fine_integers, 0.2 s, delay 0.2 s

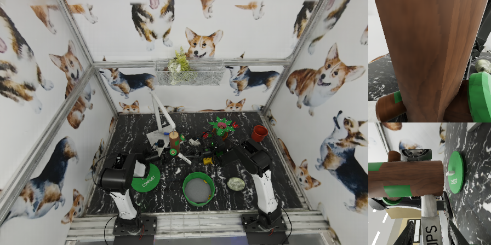R 303 53 113, -22 98 -2, 0 -2 -100, 42. L 335 119 134, 35 -94 -7, -94 -35 2, 50. Camera -129 70 893, 66 -1 -75, -2 -100 -1
30277,5323,11321,-15870,-1701,1753,4222,33475,11874,13414,15305,-10463,14144,5042

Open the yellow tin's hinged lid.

29653,4339,11395,-15842,-2055,1969,4270,33677,11959,13492,15397,-10489,14384,3936
